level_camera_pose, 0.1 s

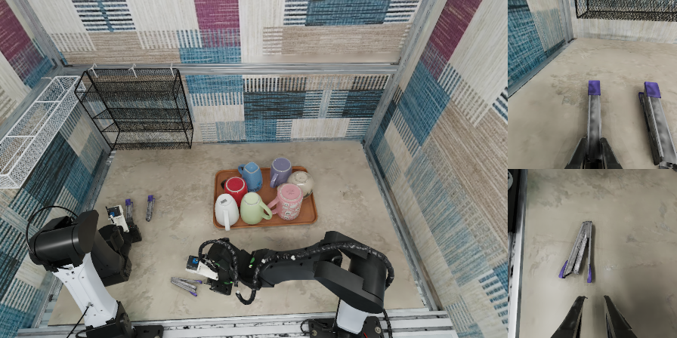R -150 836 267, -66 74 11, 14 -2 99, 22. L -464 866 476, -23 37 90, 97 0 25, 16. Camera 883, -1 77 64, 100 2 0
R462709317434574511514498599022 L384717369477537590597500525016

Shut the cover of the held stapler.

R462709317434574511514498599020 L384717368477540589597500525000
